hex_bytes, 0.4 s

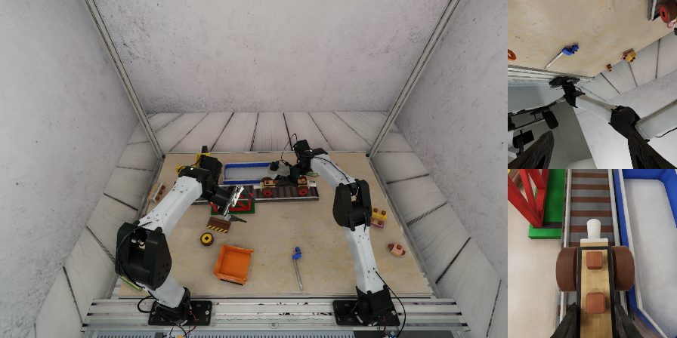R 98 797 613, -68 73 4, -2 -7 100, 31. L -25 657 389, 83 55 -14, 40 -41 82, 72. Camera 880, -1 75 66, 100 1 0

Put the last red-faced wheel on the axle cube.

8078037FF800800800FFF800800800800800800371
